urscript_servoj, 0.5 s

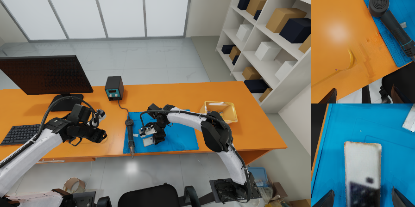R joints 45 134 107 -54 -18 -57, 305 -14 29, -11 34 -93, 97 25 -2, 73. L joints -23 78 64 -51 4 7, 289 267 159, 36 -21 -91, -50 -87 0, 68. Camera -78 -3 806, 64 -4 -76, -8 -100 -1
servoj([0.7898, 2.3344, 1.8748, -0.9447, -0.3116, -0.9970]) # right
rq_move(53) # right
servoj([-0.4032, 1.3643, 1.1127, -0.8968, 0.0625, 0.1157]) # left
rq_move(67) # left

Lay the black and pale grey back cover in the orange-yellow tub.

servoj([0.7846, 2.3508, 1.8431, -0.8998, -0.3216, -1.0181]) # right
rq_move(50) # right
rq_move(65) # left
